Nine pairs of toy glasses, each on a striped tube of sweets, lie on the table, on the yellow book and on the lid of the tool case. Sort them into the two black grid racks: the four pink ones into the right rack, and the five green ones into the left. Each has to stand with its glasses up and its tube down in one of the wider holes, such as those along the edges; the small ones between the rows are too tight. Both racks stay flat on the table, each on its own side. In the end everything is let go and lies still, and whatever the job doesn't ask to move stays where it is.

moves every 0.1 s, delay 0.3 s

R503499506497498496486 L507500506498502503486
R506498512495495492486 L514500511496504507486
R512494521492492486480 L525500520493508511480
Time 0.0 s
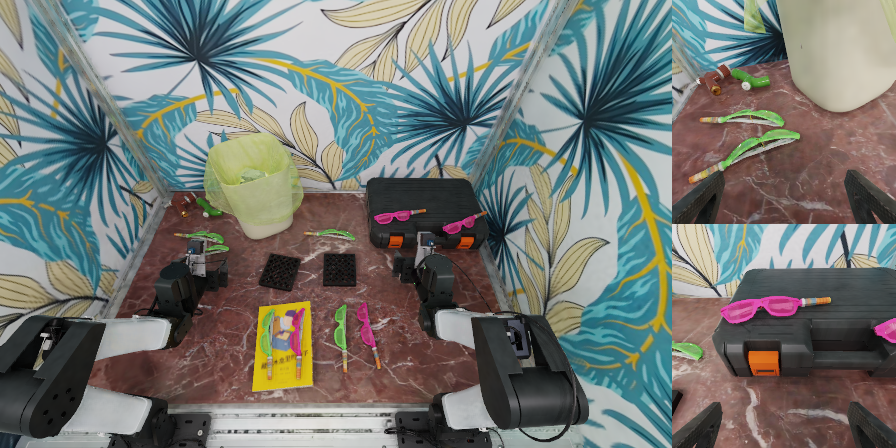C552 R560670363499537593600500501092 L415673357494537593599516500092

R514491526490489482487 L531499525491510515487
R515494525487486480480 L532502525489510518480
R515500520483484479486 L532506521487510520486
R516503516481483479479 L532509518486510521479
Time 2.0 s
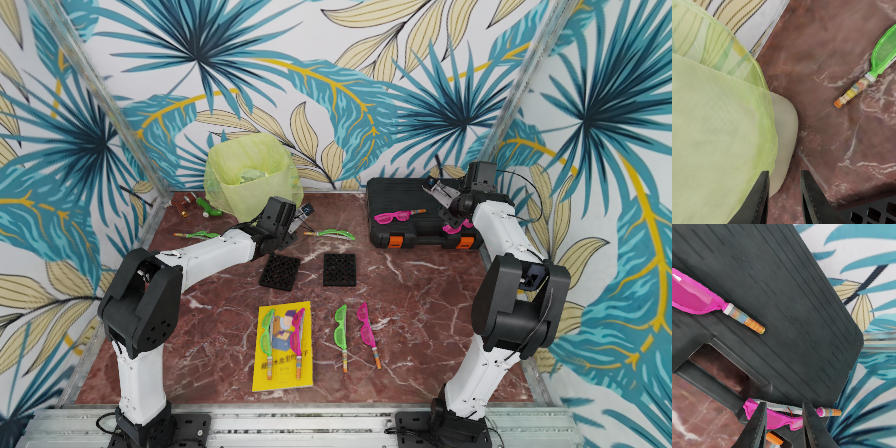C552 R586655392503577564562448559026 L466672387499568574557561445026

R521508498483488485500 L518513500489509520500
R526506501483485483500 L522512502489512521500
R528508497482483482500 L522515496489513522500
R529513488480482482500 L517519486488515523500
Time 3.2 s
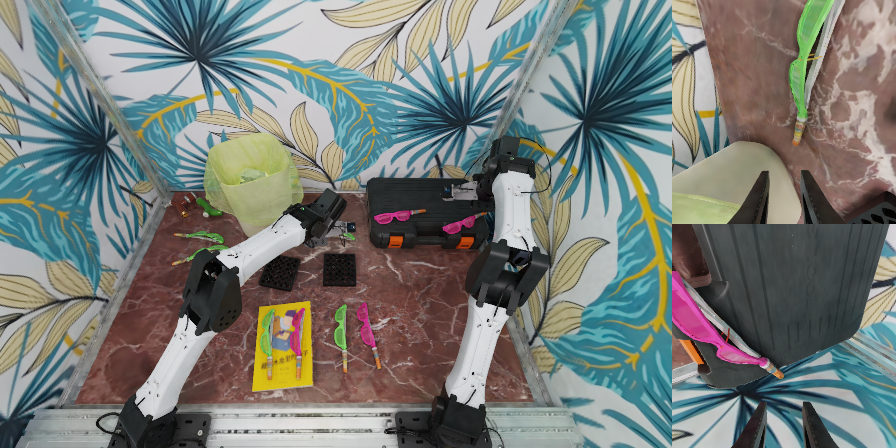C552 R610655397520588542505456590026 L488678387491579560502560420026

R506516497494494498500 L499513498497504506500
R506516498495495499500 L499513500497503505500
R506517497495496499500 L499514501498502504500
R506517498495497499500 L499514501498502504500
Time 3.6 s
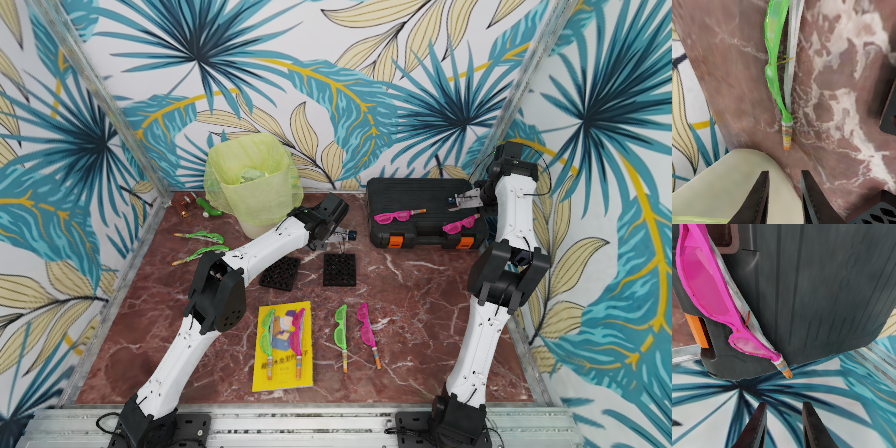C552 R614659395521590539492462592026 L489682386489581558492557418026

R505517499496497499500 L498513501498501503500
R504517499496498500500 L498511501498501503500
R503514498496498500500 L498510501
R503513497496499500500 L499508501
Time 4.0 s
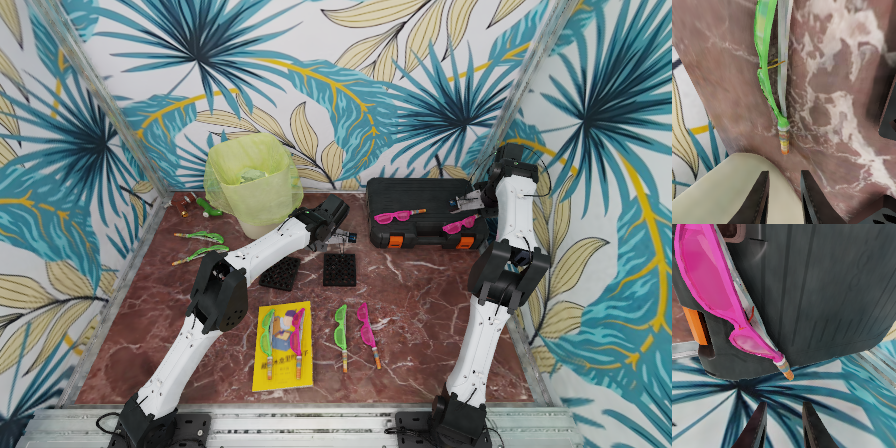C552 R615661395521590538488464593026 L489684386489581557488556418026

R502513497496499501500 L499506501
R502511497497499501500 L499505501
R502511497497499501500 L499506501
R501509497497500500500 L498506500
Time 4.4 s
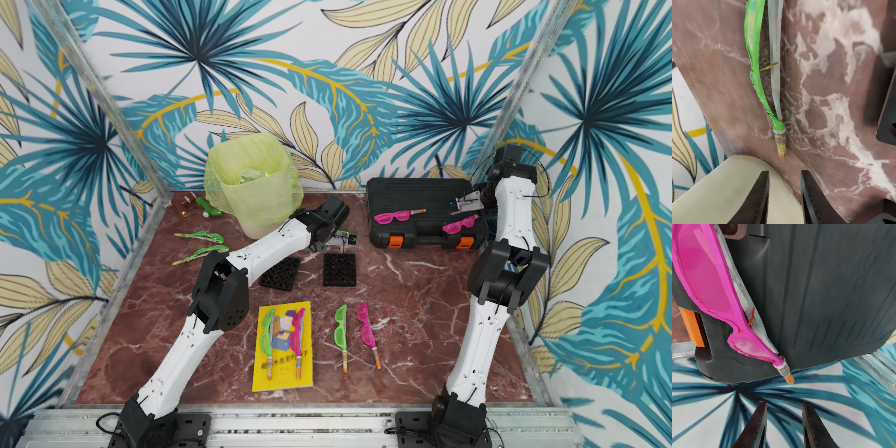C552 R615662396521590538487464593026 L489685386488582557487555418026

R500507498 L498505499
R499505498 L498502498
R499502498
R499498499
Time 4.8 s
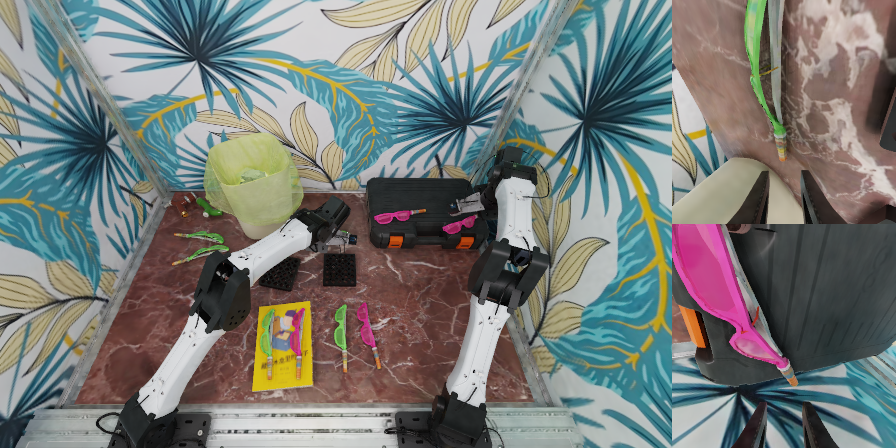C552 R616664395521591536487466593026 L489686387488582556487555417026

R499497499 L499498500
R499497499 L499498501
R499497500 L500498501
R499497500
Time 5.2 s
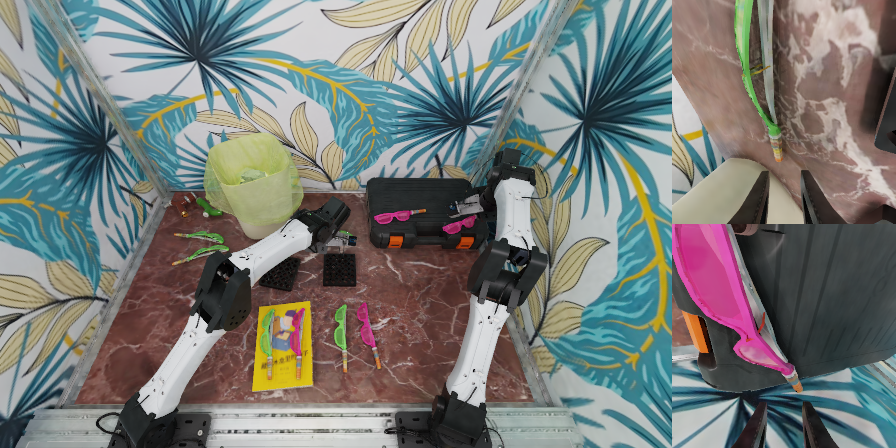C552 R616665395521591535487467594026 L489687386487582556486554417026

R499497500
R499497500
R499497500
R500497500
R500497500
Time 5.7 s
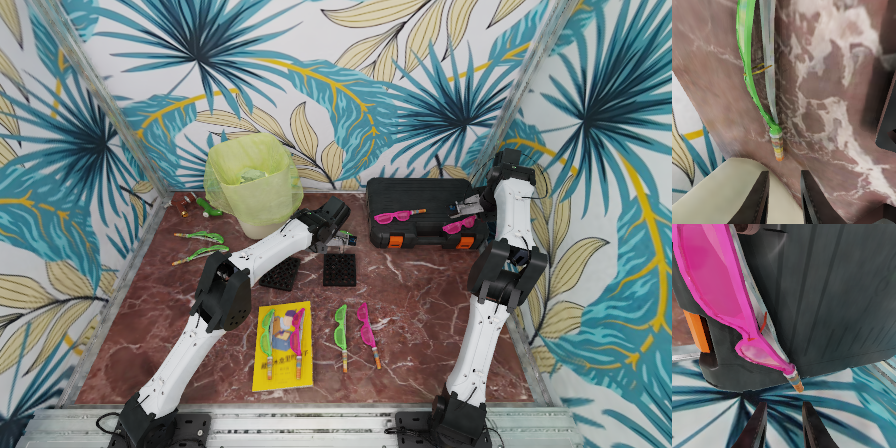C552 R616665395521591535488467594026 L489686387487582556486554417026

R500497500
R500497500
R500497500
R500497500
R500497500
R505501505503500501500 L497506507501499500500
R510505510504500501500 L495510513502498499500
R509505510504500501500 L496511513
R509512511504500501500 L494514515502498499500
R507522510 L494513515503498499500
R505525509 L496509513503499499500
R504524508 L497508512
R504525508 L498509510
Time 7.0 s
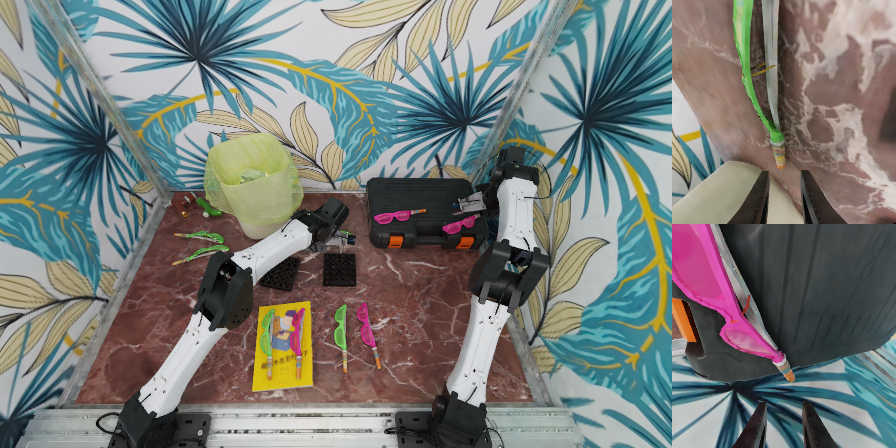C552 R618664397522590539488463592026 L488690390487581556488555418026

R504524507 L498510509
R504524506 L498510508
R504522507 L498509508
R504521506 L498507508
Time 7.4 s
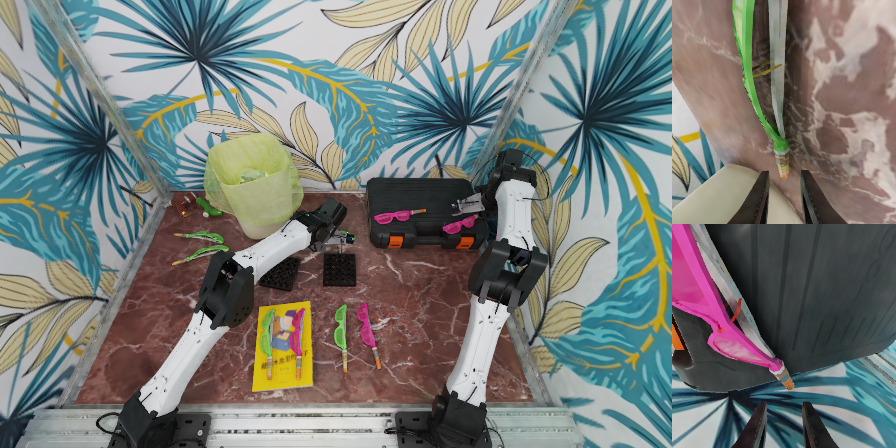C552 R619667398522590539488463592026 L487692392487581557488556418026

R504523505 L499507508
R504522505 L499506507
R504522505 L499507506
R503521504 L498507505
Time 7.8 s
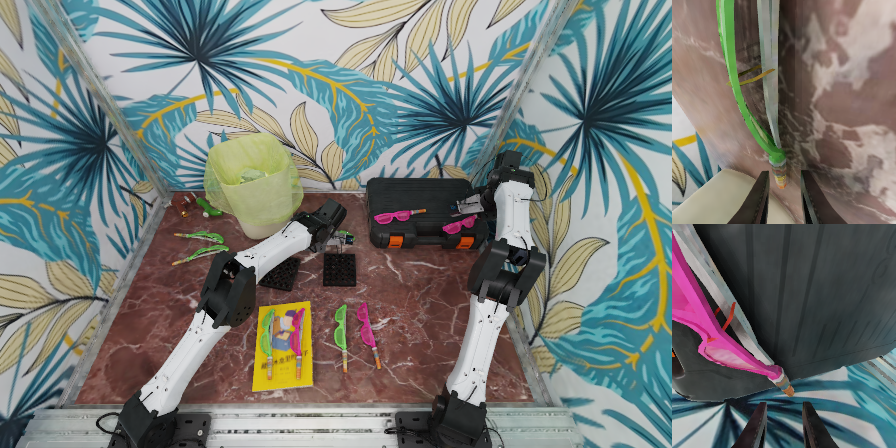C552 R619668399522589539488463592026 L487694393486581558488556418026

R503519504 L498507504
R503517503 L498507504
R503516503 L497507504
R503516503 L497506504
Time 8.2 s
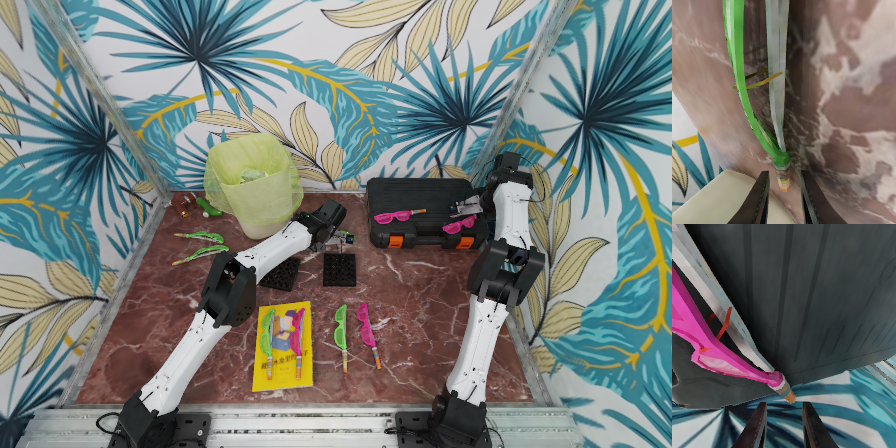C552 R619669399522590539488463592026 L487694393487580558488557419026

R502516502 L498506503
R501512501 L498506501
R500505501 L499506499
R500502501 L499506498
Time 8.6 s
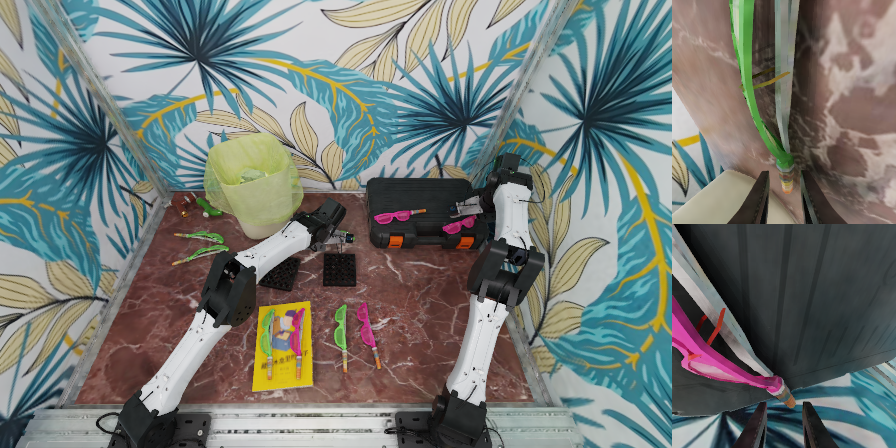C552 R620671400521590539488463592026 L487694394487580559488558419026

R500502500 L499506497
L499506497
R500502499 L498506497
R500502499 L498506498
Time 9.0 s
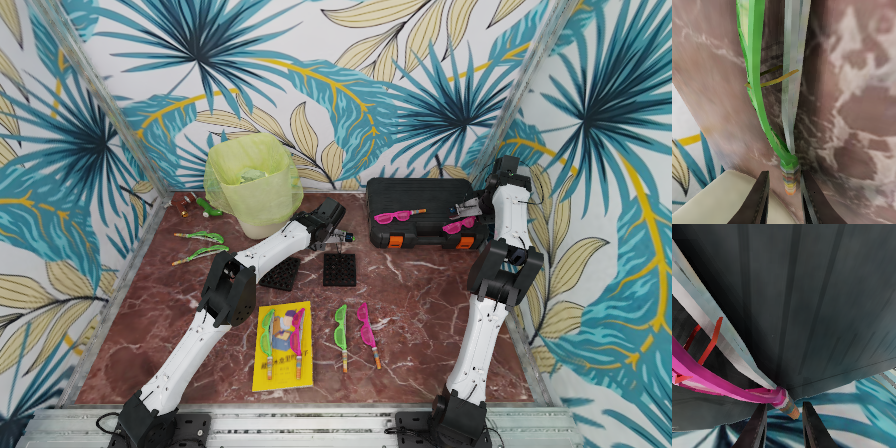C552 R620673400520590539488463592026 L487694395487579560489559420026

R499502499 L498506497
L498505497
L498506497
R500502499 L498505496
R500502499 L498505496
L498505496
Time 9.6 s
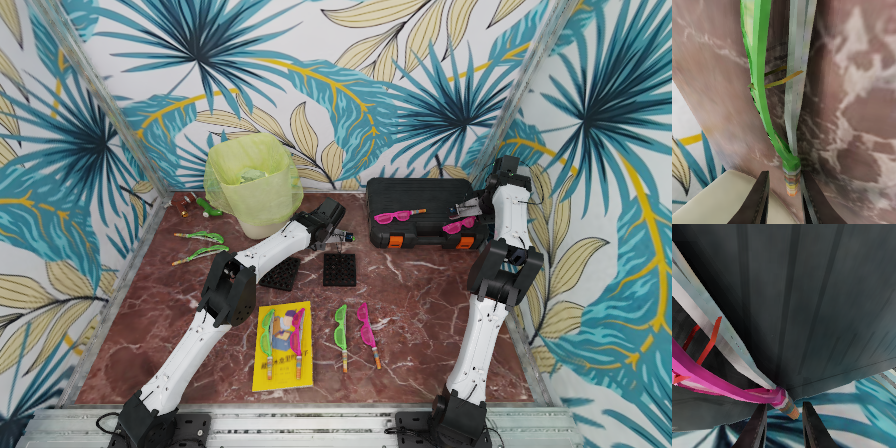C552 R620673400520590539488463592026 L487694395487579560489559420026

L498505496
L498505496
L498505496
L498505496
L498505496
L498505496
R500502499499500500489 L498505496498500501493
R500502499499500500489 L498505496498500501493
R499501500500500500494 L498504497
L499503497
L499503497
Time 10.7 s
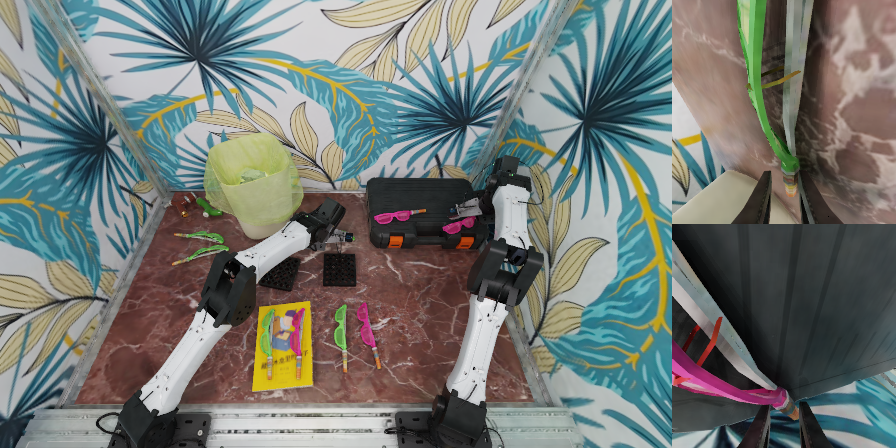C552 R620673400520590539488463592016 L487694395487579560489559420019

L499503497
R499500499499500500484 L499503497499500501493
R499500499499500500484 L499503497499500501493
R498500497499500500490 L499502498
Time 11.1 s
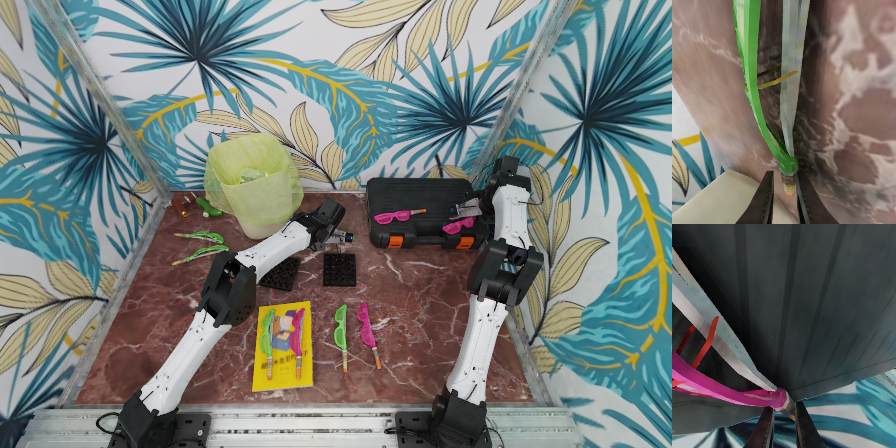C552 R620673401521590539488463592016 L487694395487579560489559420019

R498500497499500500490 L499502498
R498501497498500501490 L499501498
R498500497 L499501498
R499500497 L500501498499500500487
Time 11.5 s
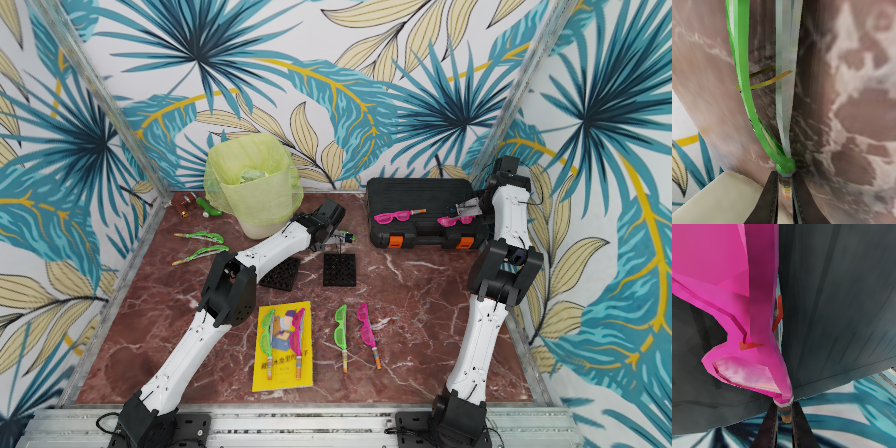C552 R620673401521589540487462592010 L487695395487579560489559420012

R498500497 L499502497499500500487
R499500498 L500501498499500500491
R499500498 L500501497498500501491
R499500498 L500500497498500501491
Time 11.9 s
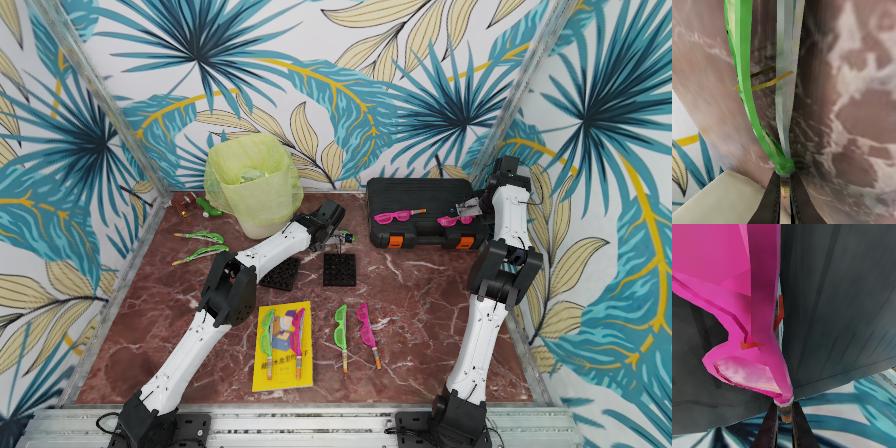C552 R620673401521589540487462592010 L487695395487579560489559420009

R498486500503500499490 L501487499500500499491
R497471501506501498490 L502475501502500497491
R480458497507502503490 L502459502503500491491
R464445494508503508490 L502442503504500485491
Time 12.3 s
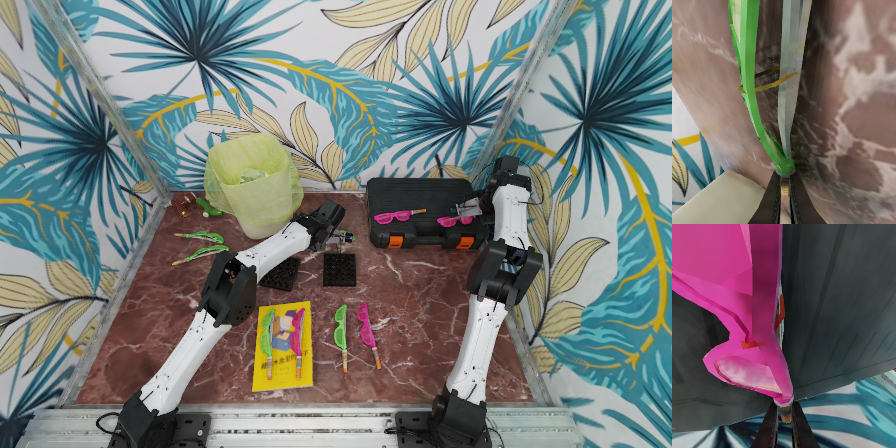C552 R620673400520590539487463592010 L487695396487579560489559420009

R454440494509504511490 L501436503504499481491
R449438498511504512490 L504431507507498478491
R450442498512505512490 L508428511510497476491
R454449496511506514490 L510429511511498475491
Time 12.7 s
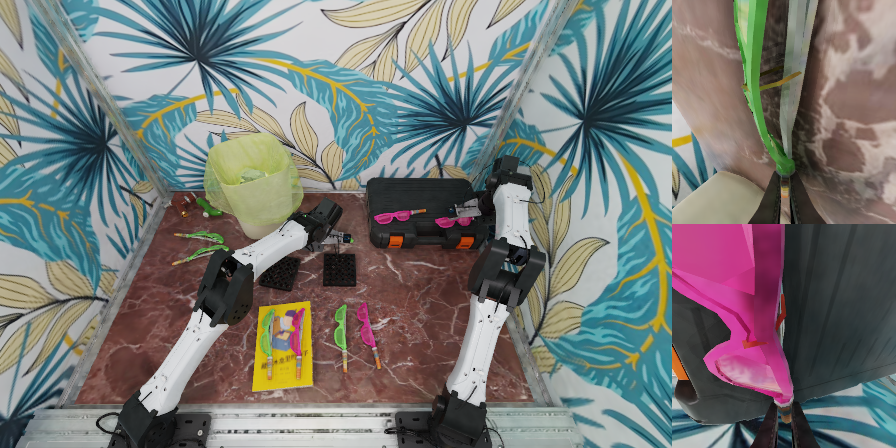C552 R616671397516592536491465593010 L485694393489582556491555417009

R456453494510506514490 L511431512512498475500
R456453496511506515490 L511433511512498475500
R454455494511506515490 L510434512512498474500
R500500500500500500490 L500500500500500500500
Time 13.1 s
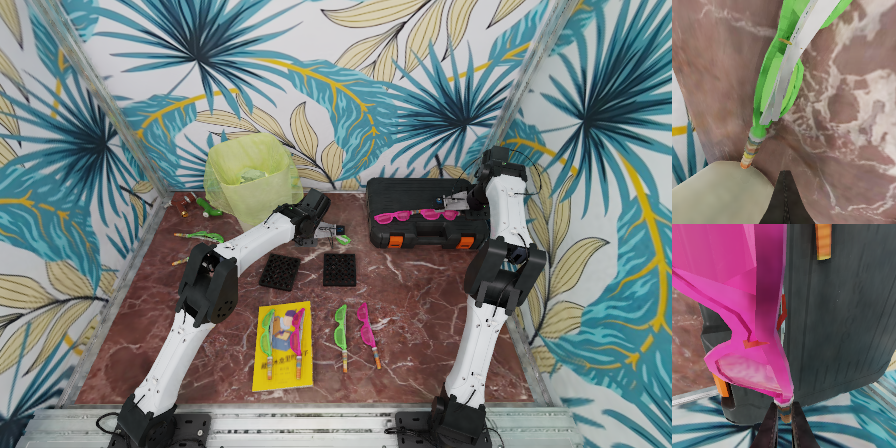C552 R599662393504593536501464593010 L482687391501585552502552415000

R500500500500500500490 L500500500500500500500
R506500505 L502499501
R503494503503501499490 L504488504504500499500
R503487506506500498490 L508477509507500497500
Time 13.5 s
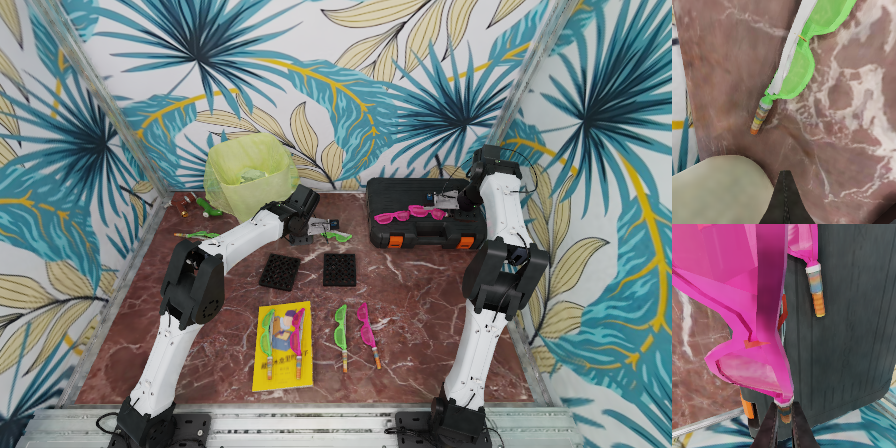C552 R591662390496594533506468594010 L480687389507587548508548413000

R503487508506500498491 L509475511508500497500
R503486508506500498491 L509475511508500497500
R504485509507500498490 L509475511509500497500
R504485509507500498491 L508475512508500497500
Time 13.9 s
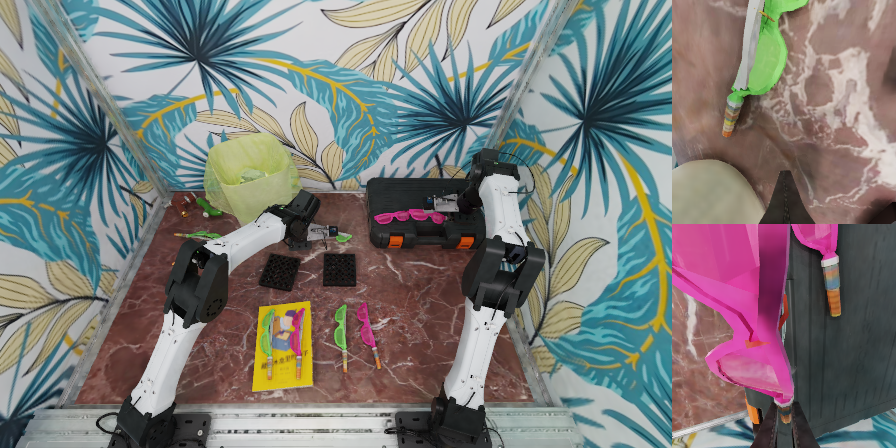C552 R591664388495596529506471596010 L479690387505589545507545411000

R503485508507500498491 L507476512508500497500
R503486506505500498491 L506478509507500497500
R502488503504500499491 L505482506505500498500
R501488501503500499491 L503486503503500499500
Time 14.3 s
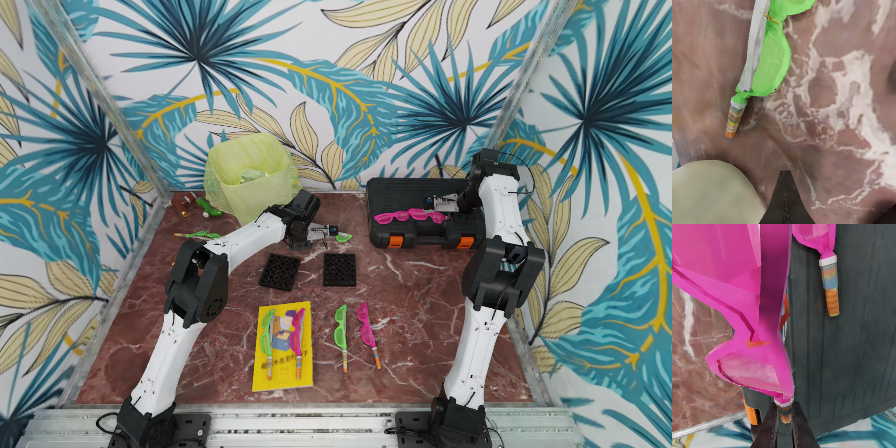C552 R591664389496595531506469595010 L480689389506588547507547412000

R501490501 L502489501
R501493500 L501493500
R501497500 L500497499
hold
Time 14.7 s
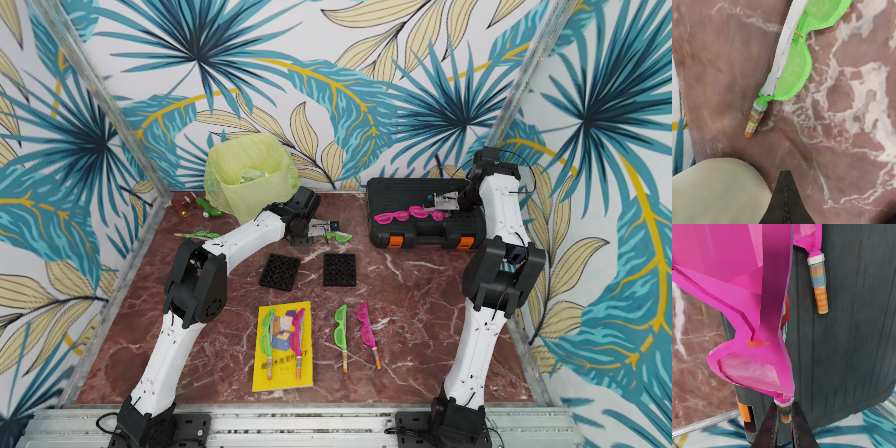C552 R591661390497594534506466594010 L481686390507586551508550414000

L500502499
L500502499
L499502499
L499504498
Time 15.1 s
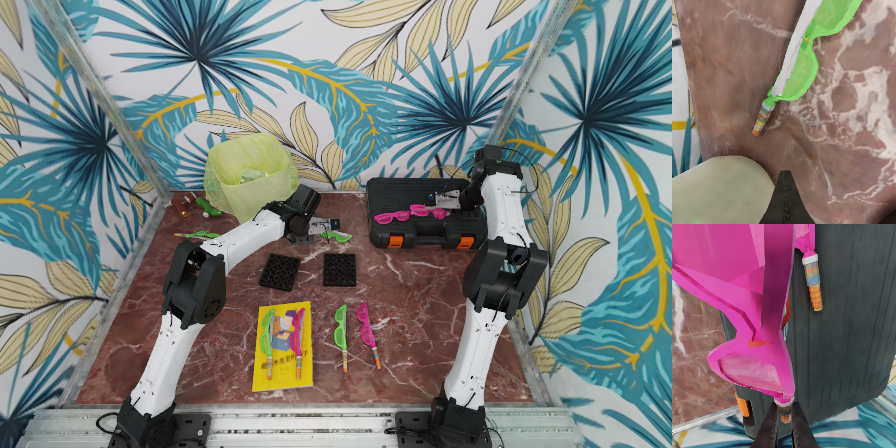C552 R591660390497594535506465594010 L481684391508585552509551414000

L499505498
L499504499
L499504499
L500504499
